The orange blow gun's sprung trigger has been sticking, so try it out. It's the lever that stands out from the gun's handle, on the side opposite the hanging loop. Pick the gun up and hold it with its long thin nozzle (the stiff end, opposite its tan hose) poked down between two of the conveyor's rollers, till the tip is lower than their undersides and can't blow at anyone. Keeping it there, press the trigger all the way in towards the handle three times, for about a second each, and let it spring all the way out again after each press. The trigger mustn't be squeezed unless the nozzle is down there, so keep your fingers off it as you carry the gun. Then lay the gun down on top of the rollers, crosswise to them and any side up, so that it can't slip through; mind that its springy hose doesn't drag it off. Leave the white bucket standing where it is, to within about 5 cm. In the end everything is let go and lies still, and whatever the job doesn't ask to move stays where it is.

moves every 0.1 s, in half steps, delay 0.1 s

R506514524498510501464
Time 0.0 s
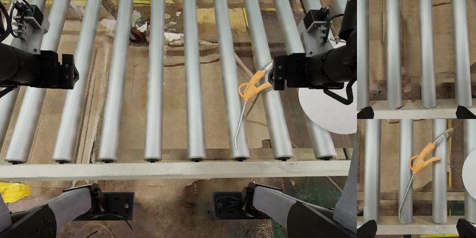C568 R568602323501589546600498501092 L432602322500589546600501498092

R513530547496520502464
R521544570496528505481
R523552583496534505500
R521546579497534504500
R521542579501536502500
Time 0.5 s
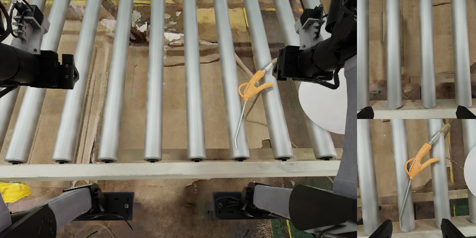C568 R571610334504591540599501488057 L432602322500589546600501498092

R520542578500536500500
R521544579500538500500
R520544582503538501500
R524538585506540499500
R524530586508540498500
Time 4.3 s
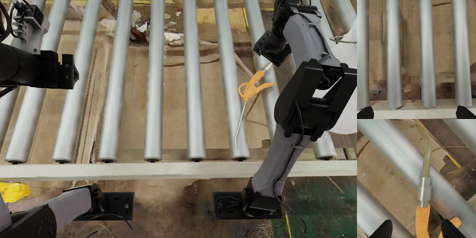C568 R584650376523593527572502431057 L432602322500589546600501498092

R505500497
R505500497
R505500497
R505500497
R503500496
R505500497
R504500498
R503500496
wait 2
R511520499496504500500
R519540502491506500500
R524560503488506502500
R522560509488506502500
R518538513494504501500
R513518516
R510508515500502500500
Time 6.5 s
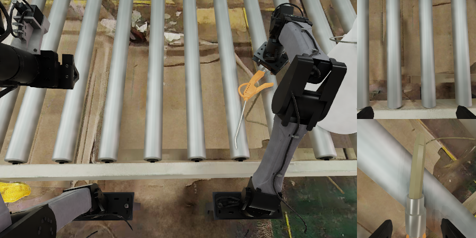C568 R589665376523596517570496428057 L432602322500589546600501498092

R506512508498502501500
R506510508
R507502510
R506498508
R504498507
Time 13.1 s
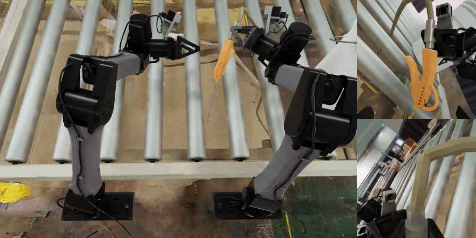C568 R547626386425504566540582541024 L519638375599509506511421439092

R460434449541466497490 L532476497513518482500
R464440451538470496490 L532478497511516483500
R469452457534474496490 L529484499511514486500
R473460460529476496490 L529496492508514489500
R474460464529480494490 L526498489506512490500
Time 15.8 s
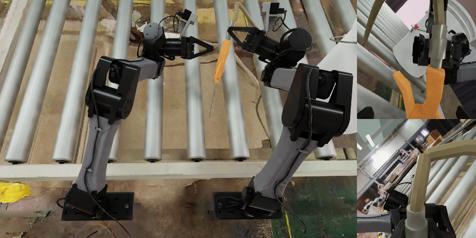C568 R542620379413491549527573563024 L531635373599493493490425434092

R493472490512498496490
R493472490512498496490
R493472490512498496490
R494472492512498496490
R494474492510498497490
R495480494508500498490
R496486497506500499490
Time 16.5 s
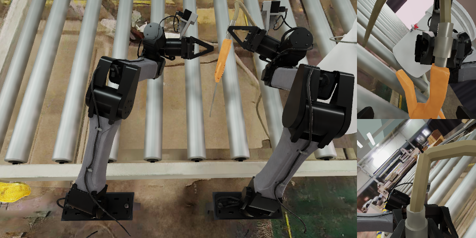C568 R541617378413490548528571565024 L531635373599493492490426434092

R496490497
R496490497
R497492499
R497492499
R497492499
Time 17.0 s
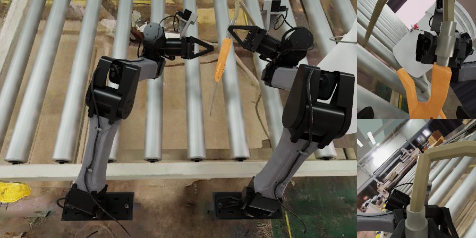C568 R541617378413490548528570566024 L531635373599493492490426434092

R497492499 L512500498
R497492499 L524498494502504499500
R497492499 L536498491504506498500
R497492499 L543498487505508497500
R497494499 L543500487505508497500
R497494499 L539498489505508497500
R498496501 L528498492504504498500
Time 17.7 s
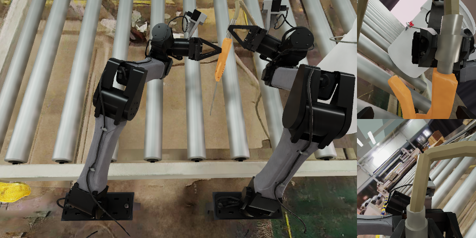C568 R541616378413490548528569567024 L539634371599492487485429431092

L521498493504504498500
L518498495
L516498496504502498500
L514500497
L516500496502502499500
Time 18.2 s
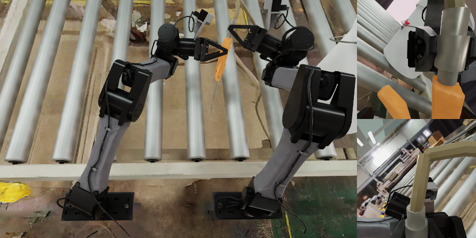C568 R541616378413490548528569567024 L543633370598491484482431430092

L516500496
L516500496502502499500
L512502498
L507504501
L504506503
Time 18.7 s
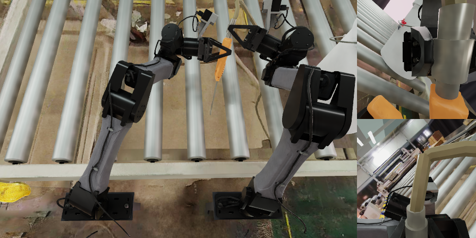C568 R541616378413490547528569567024 L545633369598490482480432429092

L504504503
L501504502
L501504502
L501504502
L501506502
L501504502
L501504502
L501504502
L501506502
L503506501
L501504502
L501506502
L501504502
L501504502
L501504502
L501504502
L501504502
L501504502
L501504502
L501504502
L501504502
L503506501
L503506501498500501460
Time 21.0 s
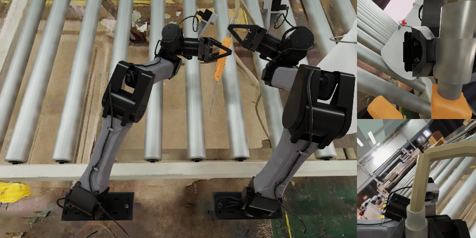C568 R541616378413489548528569567024 L545633369598490482480433429092

L503506501498500501460
L500500500500500500460
R491502491496494500490 L500500500500500500460
R489502488494490501490 L500502500496500502460
R488504486494490501490 L498504501495500503460
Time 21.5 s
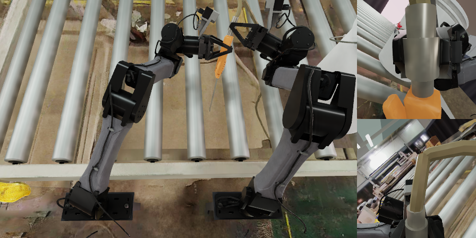C568 R543616380415488551532567567024 L545630368597488481478437425044

R488504486494490501490 L497504499495500503460
R488504486494490501490 L497502499495500503460
R488504486494490501490 L496502497495500503490
R488504486494490501490 L495500496495500503490
R488504486494490501490 L495498496495500503490
R489504488494490501490 L493498495495500503490
R489504488494490501490 L493496495495500503490
R489504488494490501490 L492494493495500503490
R490502489496492500490 L492492493
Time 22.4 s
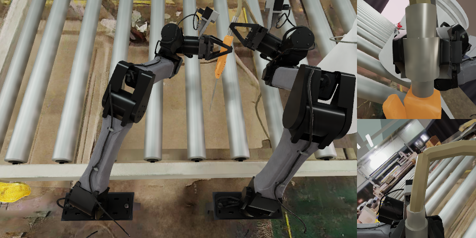C568 R543616380415489551531567567024 L545630368598488481478437426044

R490502489496492500490 L494492492
R490502489496492500490 L494492492
R490502489496492500490 L494492492
R490502489496492500490 L493492495
R490502489496492500490 L495492494
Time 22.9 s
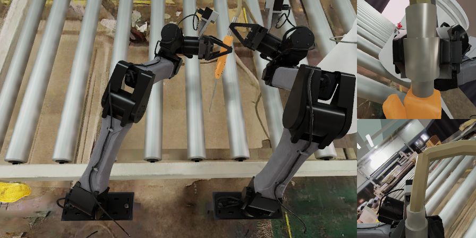C568 R543616379415489551531568567024 L545630368598488482478436426044

R490502489496492500490 L495492494
R490502489497492499490 L495492494
R491502491497492499490 L495492494
R491502491496492500490 L495492494
R490502489497492499490 L495490494496500502540
R490502489497492499490 L494490492496500502540
R491502491497494499490 L500500500500500500540
R504512500 L500500500500500500511
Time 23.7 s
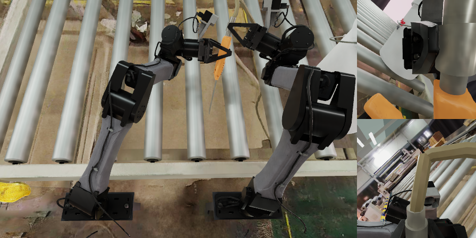C568 R540614377412489547527569567024 L545633368598490482480433429083

R510512506 L500498500500500500507
R511512508504506498490
R512512510504506498490
R512512510504506498490
R514512509505506497490
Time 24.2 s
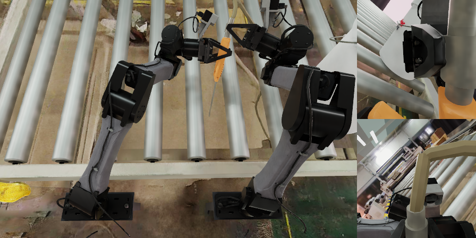C568 R539615377411490545525571566024 L545632368598490482480433428092

R514510511505508497490 L500500500500500500460
R513510511505508497490 L500502500500500500460
R512510510504506498490 L500500500500500500460
R503510505 L500500500500500500460
R502510504 L499502503496500502460
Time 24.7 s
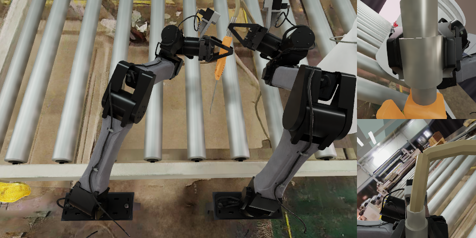C568 R541615378413489548529568568024 L545629366597488479476439424044

R502510504 L497504504495498503460
R502512504 L497504504495498503460
R501512502 L495502503495498503460
R501510502 L494502501495498503490
R502512504 L494500501495498503490
R502512504 L493498499495498503490
R502510504 L493496499495498503490
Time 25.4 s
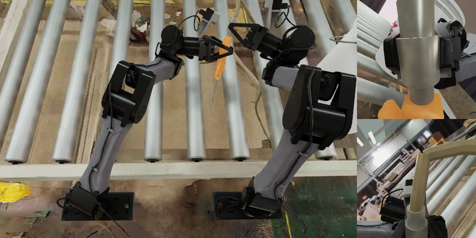C568 R541615378413489548529568568024 L545629366597488479476439424044

R502510504 L492494497495498503490
R502510504 L492492497
R502510504 L492492497
R503510505 L494490497
R503510505 L494490497
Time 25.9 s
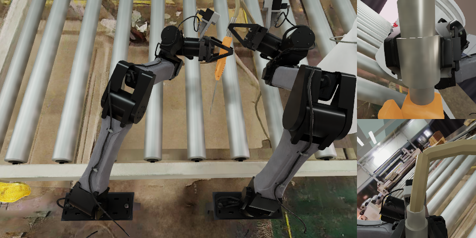C568 R541615377412489547528568567024 L545629365597488480477438425044

R503510505 L494490497
R503510505 L493490499
R503510505 L493490499
R503510505 L493490499
R503510505 L495490498
R503510505 L495490498
R502510504 L495490498
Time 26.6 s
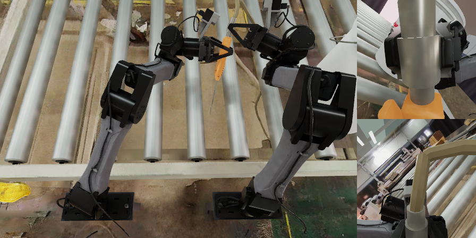C568 R541615377412489547528568567024 L545629365597488480477438425044

R502510504 L495490498
R502510504 L495488498498500501540
R502510504 L495488496498502501540
R503510505 L500500500500500500540
R511512508 L500500500500500500511
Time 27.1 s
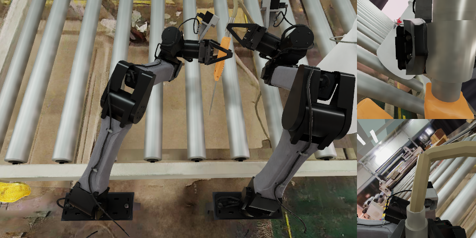C568 R539614377411489545526569568024 L545631366598489481479433429085

R513512507500506500490 L500498500502500499507
R513512507500506500490 L498496501
R513512507500506500490 L498496501
R513512507500506500490
R513512507500506500490 L498496501502500499460
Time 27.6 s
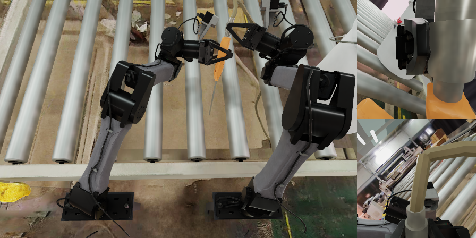C568 R539614377411489545526569568024 L545631366598489481479433429092

R513512507500506500490 L499498503502500499460
R511512508 L500500500500500500460
R505506502 L500500500500500500460
R503504501 L500500500498500501460
L498502501496500502460
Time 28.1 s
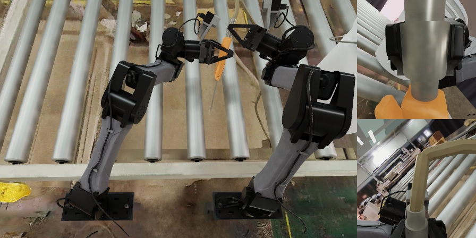C568 R541616378412489547528568568024 L546631365597489480478435427041

L498502501496500502460
L498502501496500502460
hold
hold
L497502504
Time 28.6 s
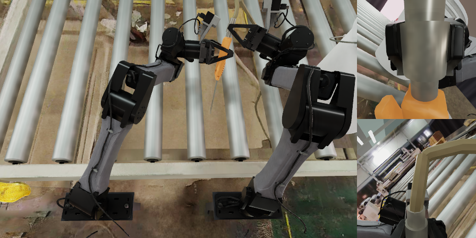C568 R541616378412489547528568568024 L546631365597489480478435427041

L498502501
hold
hold
hold
hold
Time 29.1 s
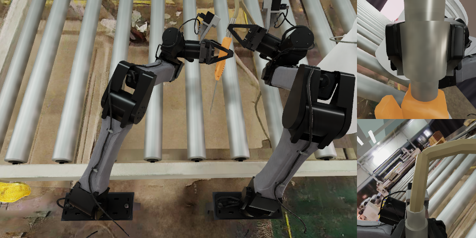C568 R541616378412489547528568568024 L546631365597489480478435427041

hold
hold
hold
hold
L498498501500500500540
L498498501500500500540
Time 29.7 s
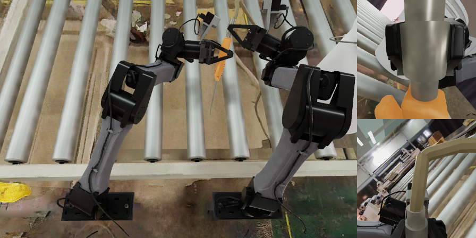C568 R541616378413489548528569567024 L546631365597489480478434428045

L500500500500500500540
L500500500500500500514
R503502501505502497490 L500498500500500500510
R503502501505502497490
R500500500505500497490 L500492500
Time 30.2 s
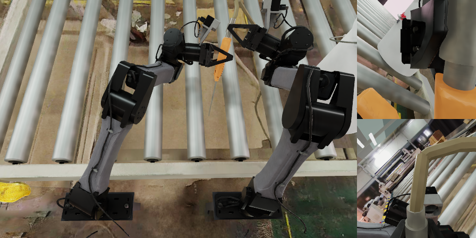C568 R541616378413489547527571565024 L546635365598491481481428434092

R501502502505500497490 L499488498507500496500
R500502500505500497490 L499486498509500495500
R500502500505500497490 L499486498509500495500
R501500502505500497490 L478488505505496497500
R503500501505500497490 L458490510502492499500
R500502500505500497490 L431488520498486501500
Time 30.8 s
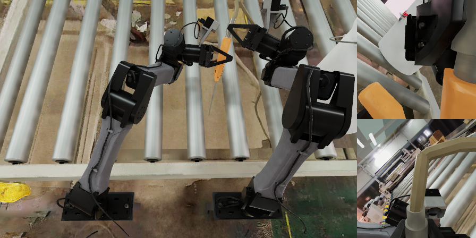C568 R541616378412489547527570566024 L545638365598493482483424437092

R503500501 L409476529500482500500
L422470527506484499500
L423454524508482498500
L426438518510482497500
L431426511512482496500
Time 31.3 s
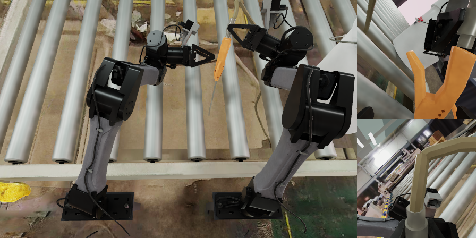C568 R541616378413489547527570566024 L531642369600496493493418444092

R501500502501502497490 L438400510519480497500
R501502502498504496490 L445386506521480496500
R502502504496504497490 L455386501523482497500
R505502504492508497490 L458386497523482497500
R505498506489512497490 L458392493522480500500
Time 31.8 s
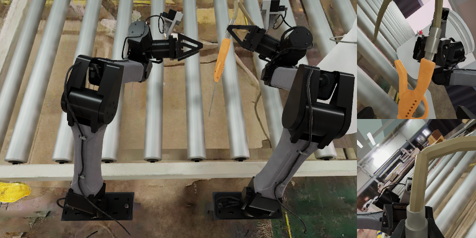C568 R541617378413491548528571564024 L520629370600497505500418443092

R508494507485516497490 L461404491521482501500
R509490509485518497490 L464410492522482500500
R512492510479520495490 L478432496520488499500
R513500511475522495490 L486454498517494498500
R516504510469524493490 L492466502515496499500
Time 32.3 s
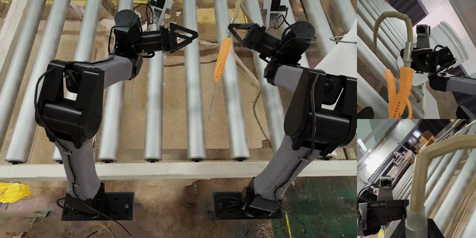C568 R542618380417497555533578554024 L514618369599498515507420441092

R516502510469524491490 L493468499517498498500
R518500509467524488490 L493466499517498498500
R518494509466524486490 L494464497519500497500
R519488506465522484490 L494462497519500497500
R519486502463522485490 L494462497519500497500
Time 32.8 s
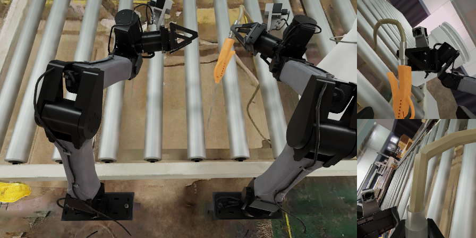C568 R547623383429517568544587524024 L514618369599499516508419442092

R518488495461522486490 L494462497519500497500
R518492491460522487490 L494462497519500497500
R516494487458522488490 L494460497519500497500
R514490484459522490490 L494460497519500497500
R511490483461524491490 L494462497518500495500
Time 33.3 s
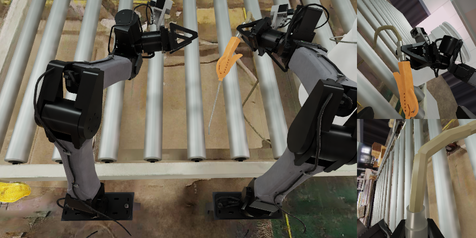C568 R554626385444542572552585491024 L514619369599499516509419442092

R509492482461524493490 L494462497518500495500
R506496481461526493490 L494462497518500495500
R505496484461528495490 L495462496518500495500
R502506483461532498490 L495462496518500495500
R501516484461534498490 L495462496518500495500
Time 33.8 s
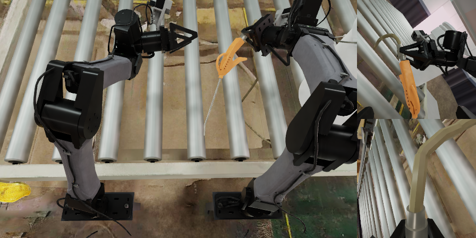C568 R558629383461562569552576461024 L514619369599499516509419442092

R499526485461536498490 L495462496518500495500
R500534487460538496490 L495462496518500495500
R498544488460540496490 L495462496516500496500
R498554488458542497490 L496468497514500497500
R499560485460542496490 L498478496510500497500
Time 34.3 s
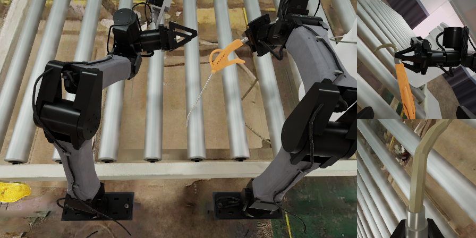C568 R559634382481577561543563435024 L513615369599497516508422438092

R501558484460544496490 L500488500506500499500
R500556482461544493490 L500492500
R499554480462546492490 L500492500
R498554474462546492490 L500492500
R498558470460546492490 L500492500
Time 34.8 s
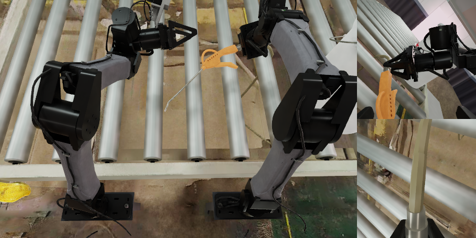C568 R559643381498587550528548417024 L513615369599497516508423437092

R500562464460546492490 L500492500
R500564462459546490490 L500492500
R497562454459544490490 L500494500
R491558453461540491490 L500494500
R489556449463538490490 L500496500
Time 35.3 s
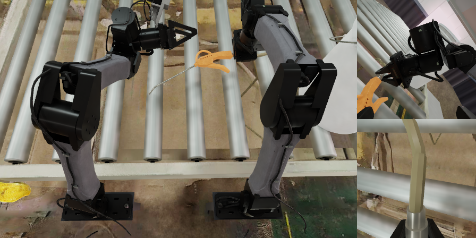C568 R559653380515594531504531405024 L513614369599496516508423437092

R488554446464534492490 L500496500
R486556447464530492490 L500496500
R483554446465526493490 L500496500
R487542448470518495490
R488538450471514497490
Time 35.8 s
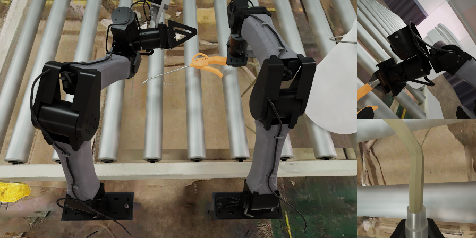C568 R558661378523596519487522403024 L513614369599496516508423437092

R489532452473510496490
R490536454473508496490
R487538453474506498490
R488530455474504498490
R488530455475502499490
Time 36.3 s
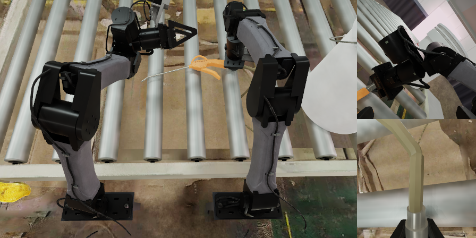C568 R558664377525596515482520404024 L513614369599496516508423436092

R488534455474502498490
R488538455475500499490
R488534455475500499490
R488530455475500499490
R488530455475498499490
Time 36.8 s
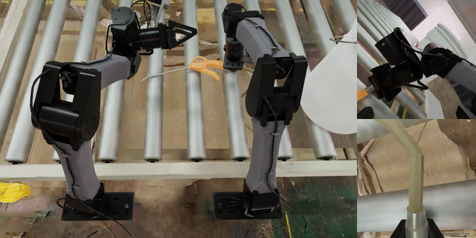C568 R558665377525596514480520404024 L513614369599496516508423436092

R488530455475498499490
R488528455475498499490
R488528455475498499490
R488528455475498499490
R488528455477498499490
R488528455477498499490
R489524456477498499490
R491524457477498499490
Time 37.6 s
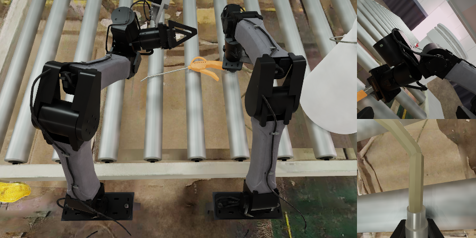C568 R557666376525596514480519404024 L513614369599496516508423436092

R493524456477498499490
R493524456477498499490
R493524456477498499490
R493524456477498499490
R493524456477498499490
R494522458477498499490
R495522460478496498490
R496522462479496499490
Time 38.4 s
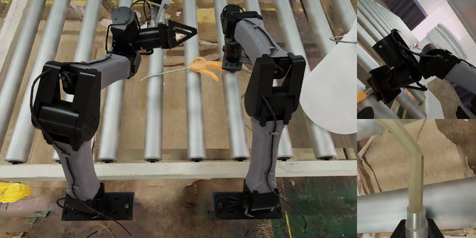C568 R557666376525596513479518404024 L513614369599496516508424436092

R494522463479496499490
R494522463479496499490
R494522463479496499490
R495522464479494499490
R495522464479494499490
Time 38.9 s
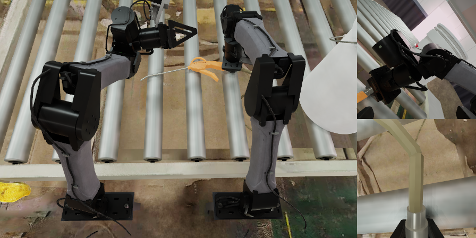C568 R557666375525596512478518404024 L513614369599496516508424436092

R496520466481494498490
R496520466481494498490
R497514477488496499536
R498506488493498499536
R499504489495498498530
R506498495
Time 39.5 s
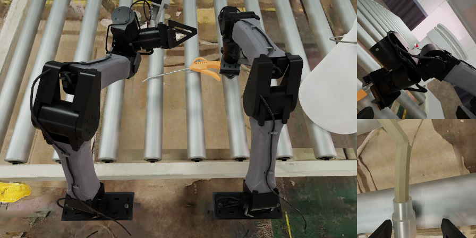C568 R555667374525596509480515403059 L513614369599496516508424436092

R515496499
R515496499
R515496499
R515496499
R515496499
